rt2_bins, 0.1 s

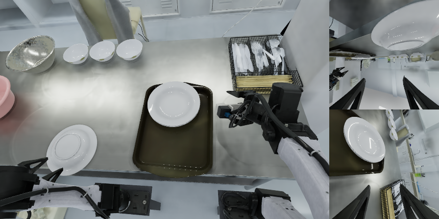R 320 -149 168, 67 58 -46, 63 -12 76, 59. L 88 465 124, 78 -33 -54, 42 91 5, 75. Camera -24 -23 713, 49 15 -86, 7 -99 -13

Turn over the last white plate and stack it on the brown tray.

0 127 119 138 137 146 107 54 123 130 127 108 131 147 45
